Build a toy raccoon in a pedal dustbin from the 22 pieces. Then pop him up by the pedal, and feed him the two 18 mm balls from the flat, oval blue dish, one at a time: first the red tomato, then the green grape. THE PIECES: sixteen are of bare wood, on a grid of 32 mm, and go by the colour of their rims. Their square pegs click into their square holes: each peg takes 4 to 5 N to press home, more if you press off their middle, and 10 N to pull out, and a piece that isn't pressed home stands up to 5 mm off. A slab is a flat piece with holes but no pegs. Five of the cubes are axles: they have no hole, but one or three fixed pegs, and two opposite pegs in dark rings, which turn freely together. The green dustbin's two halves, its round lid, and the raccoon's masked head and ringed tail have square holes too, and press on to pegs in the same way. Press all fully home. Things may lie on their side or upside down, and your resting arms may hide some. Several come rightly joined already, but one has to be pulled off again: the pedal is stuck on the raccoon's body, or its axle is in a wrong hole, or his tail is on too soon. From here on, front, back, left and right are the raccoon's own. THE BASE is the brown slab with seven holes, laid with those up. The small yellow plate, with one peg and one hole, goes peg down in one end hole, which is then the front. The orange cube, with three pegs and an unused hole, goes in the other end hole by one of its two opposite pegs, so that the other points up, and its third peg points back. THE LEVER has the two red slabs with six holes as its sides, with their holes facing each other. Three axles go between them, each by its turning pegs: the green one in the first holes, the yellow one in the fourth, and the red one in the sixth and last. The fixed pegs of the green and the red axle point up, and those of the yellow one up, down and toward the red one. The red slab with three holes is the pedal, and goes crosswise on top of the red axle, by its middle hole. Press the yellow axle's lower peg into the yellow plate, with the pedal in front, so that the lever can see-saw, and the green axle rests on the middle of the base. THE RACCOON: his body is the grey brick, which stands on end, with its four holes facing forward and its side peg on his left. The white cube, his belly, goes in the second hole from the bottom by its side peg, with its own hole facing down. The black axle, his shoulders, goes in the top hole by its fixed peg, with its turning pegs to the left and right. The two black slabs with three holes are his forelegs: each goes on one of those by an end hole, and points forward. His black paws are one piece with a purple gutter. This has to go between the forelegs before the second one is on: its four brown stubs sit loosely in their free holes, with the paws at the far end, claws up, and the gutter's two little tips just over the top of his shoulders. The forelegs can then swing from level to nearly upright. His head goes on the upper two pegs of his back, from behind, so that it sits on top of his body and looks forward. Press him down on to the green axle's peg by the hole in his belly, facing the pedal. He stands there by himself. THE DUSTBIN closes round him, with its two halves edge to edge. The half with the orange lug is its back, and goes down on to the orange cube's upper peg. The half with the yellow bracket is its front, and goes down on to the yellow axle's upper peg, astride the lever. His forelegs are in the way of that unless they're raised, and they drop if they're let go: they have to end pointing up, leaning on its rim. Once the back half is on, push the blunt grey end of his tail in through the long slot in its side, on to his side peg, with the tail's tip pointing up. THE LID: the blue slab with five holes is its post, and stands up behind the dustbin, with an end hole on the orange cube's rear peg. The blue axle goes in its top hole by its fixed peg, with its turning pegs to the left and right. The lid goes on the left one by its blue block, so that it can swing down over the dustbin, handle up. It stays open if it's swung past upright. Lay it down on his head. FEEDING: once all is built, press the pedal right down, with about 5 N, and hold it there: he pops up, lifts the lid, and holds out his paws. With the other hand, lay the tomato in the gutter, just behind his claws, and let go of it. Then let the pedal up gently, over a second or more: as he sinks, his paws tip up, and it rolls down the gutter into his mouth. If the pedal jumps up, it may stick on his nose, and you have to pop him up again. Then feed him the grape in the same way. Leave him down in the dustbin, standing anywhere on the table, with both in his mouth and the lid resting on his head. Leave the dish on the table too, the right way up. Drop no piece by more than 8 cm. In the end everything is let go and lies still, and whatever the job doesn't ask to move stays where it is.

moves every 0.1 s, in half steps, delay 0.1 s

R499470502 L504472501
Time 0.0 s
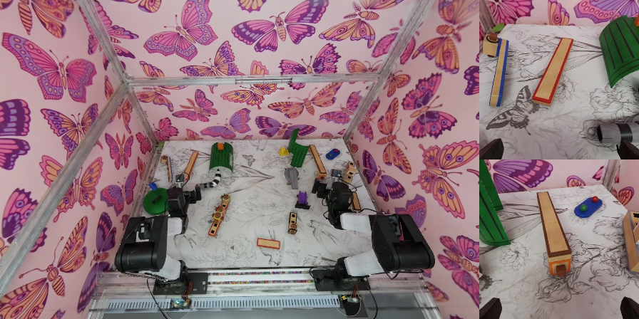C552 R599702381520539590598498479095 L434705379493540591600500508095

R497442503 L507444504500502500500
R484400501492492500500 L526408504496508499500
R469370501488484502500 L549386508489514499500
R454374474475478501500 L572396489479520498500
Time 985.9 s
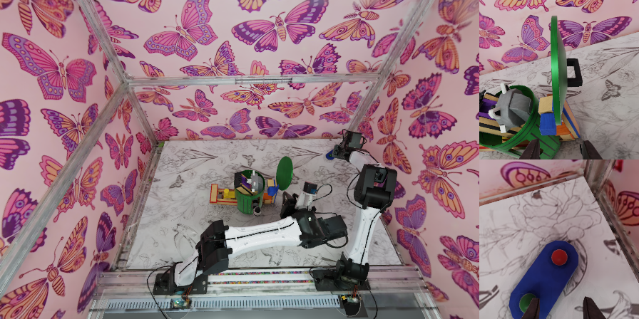C552 R634713433523572566595500467035 L542662343491534594596529498035

R501494504 L494494502
R501494504 L494494502
R501494504 L494494502
R501496504 L494494502
R501496504 L494496502
R501496504 L496496501
R501496504
R501496504
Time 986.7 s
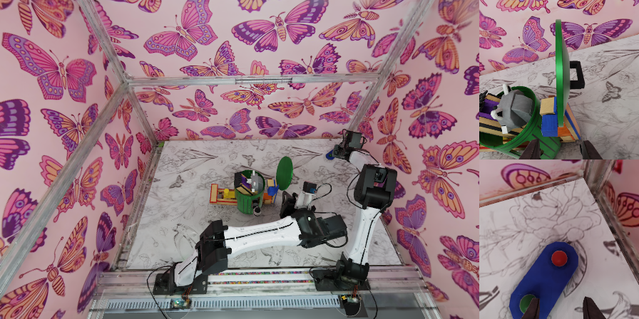C552 R634712433523572566595500467035 L542661343491534594596529499035

R501496502
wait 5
L498504513
L497506524498502499500
L496508535
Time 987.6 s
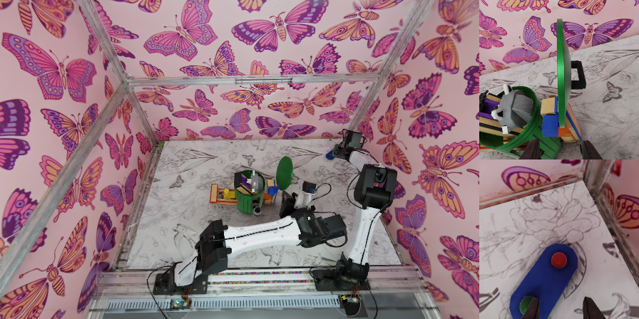C552 R634712434523571567594500467035 L541662344491534594596529499035

L500504535
L510504524498506494500
L516508518496506495500
L519510513496508495500
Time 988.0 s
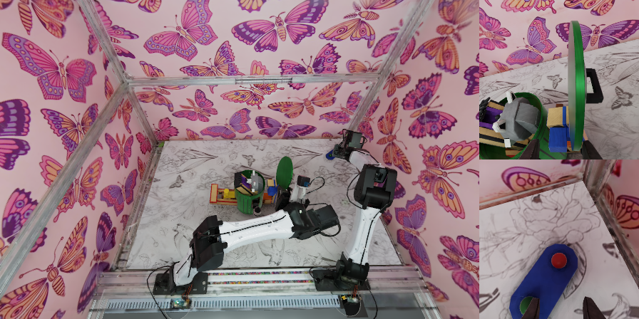C552 R634712434523571567594500467035 L538662350489532594596529501035

L517510516494506495500
L514512512495506497500
L515510514495506497500
L514512512495506497500
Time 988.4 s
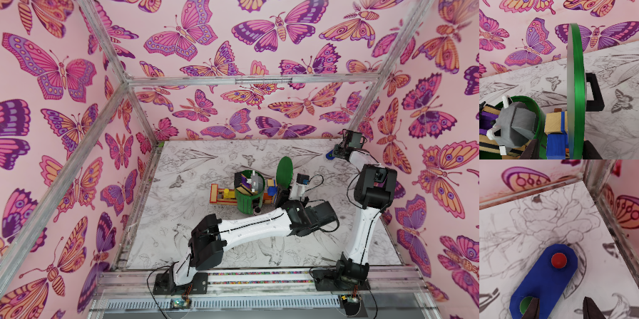C552 R634712434523571567594500467035 L538663352489532594596529501035

L514512510495506497500
L514508506494506495500
L513506502494508495500
L514506498494508495500
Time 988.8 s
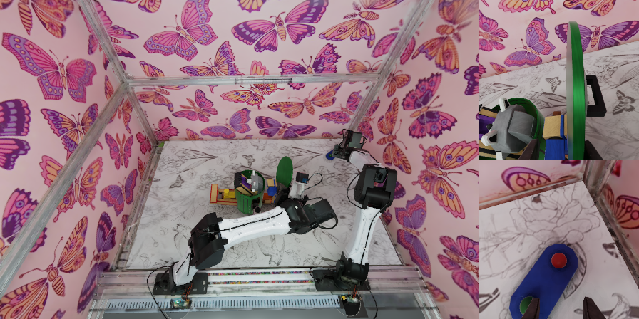C552 R634712434523571567594500467035 L538664354489532594596529501035

L512506498495506497500
L514504498495506497500
L514504498495506497500
L514504498495506497500
L514504498495506497500
L514504498495506497500
L514504498494506495500
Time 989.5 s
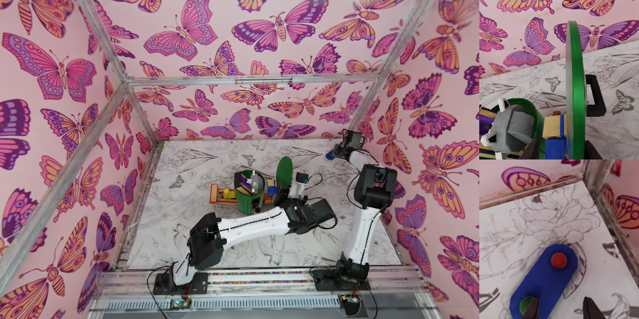C552 R634712434523571567594500467035 L538664354490533594596529500035

L512504498494504495500
L510502499
L508500500
L506498500
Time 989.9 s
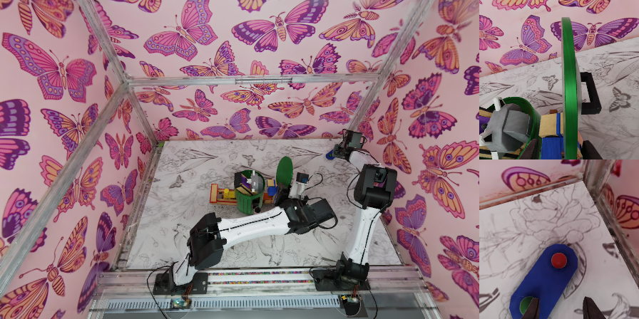C552 R634712434523571567594500467035 L539664354491534594596529499035

L506498500
L506498500
L506498500
L506498500
L506498500
hold
L502504499
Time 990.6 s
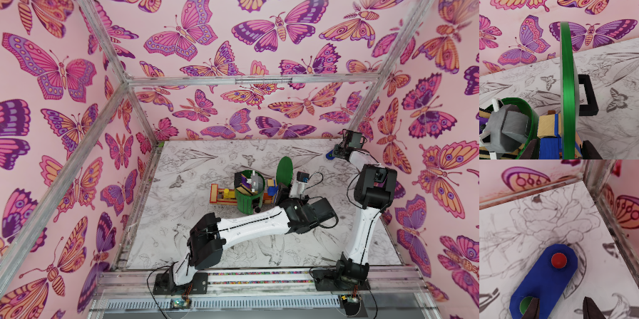C552 R634712434523571567594500467035 L540663354492535593596527498035

L500508500
L500508500
L500508500
L500508500
L500506500501500502492
L500508500501500502492
L500506500501500502487
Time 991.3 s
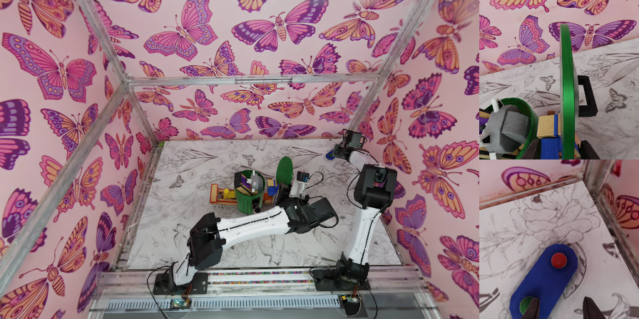C552 R634712434523571567594500467035 L540663354492535593596527498032

L500506500501500502491
L498506499501500498495
L496504499500500494500
L489502499500500487500
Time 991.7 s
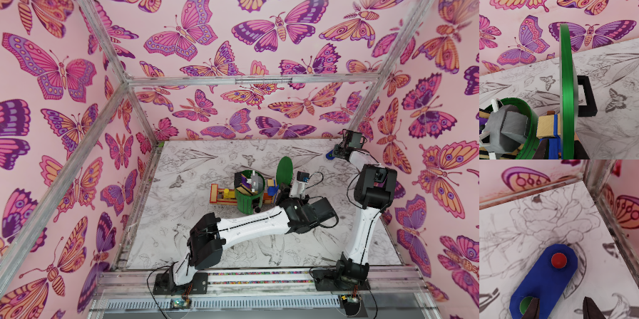C552 R634712434523571567594500467035 L540664354492535593596526498020

L487494500500500481500
L484486501501500475500
L484482503501498470500
L484486501502498466500
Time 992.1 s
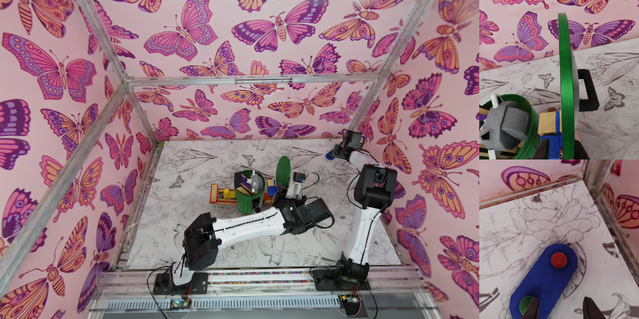C552 R634712434523571567594500467035 L538664353495536593598521497020

L484488501502498464500
L482492501501498462500
L482490503502498460500
L482492503501500456500
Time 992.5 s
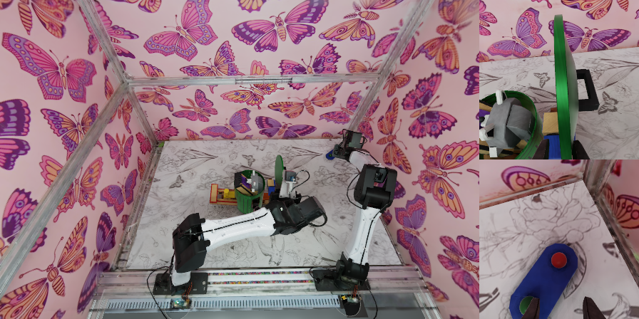C552 R634712434523571567594500467035 L534663353499537593600508498020

L482492501501500454500
L482492501502500451500
L484492501502500451500
L484494503501500449500
